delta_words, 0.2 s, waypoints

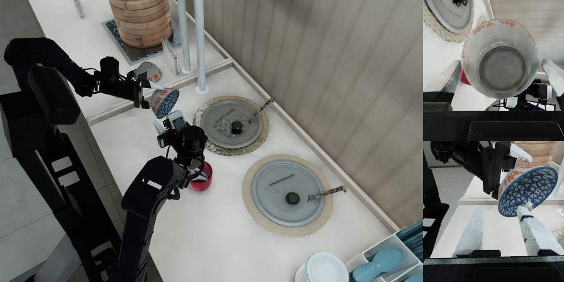R -157 714 583, -57 2 82, 82 7 57, 40. L -180 729 685, 97 22 -13, 21 -97 -10, 101. Camera 920, 0 82 57, 100 1 0

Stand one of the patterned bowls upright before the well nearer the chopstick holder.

R right 0 cw 1 close 1 L up 21 near 2 tipaway 1 cw 1 tipright 3 close 16
